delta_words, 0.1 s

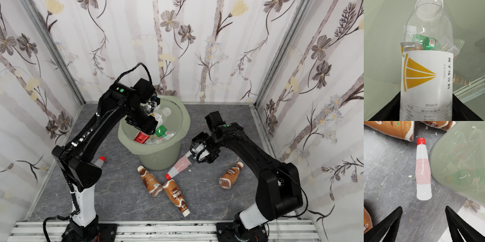R 95 730 430, -40 90 17, -61 -40 69, 77. L -136 614 471, 14 97 20, 85 -1 -53, 64. Camera 869, 2 77 64, 100 -2 0

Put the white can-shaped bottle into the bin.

R right 1 near 2 tipaway 0 open 1 L left 3 down 5 tipnear 1 tipleft 1 close 40
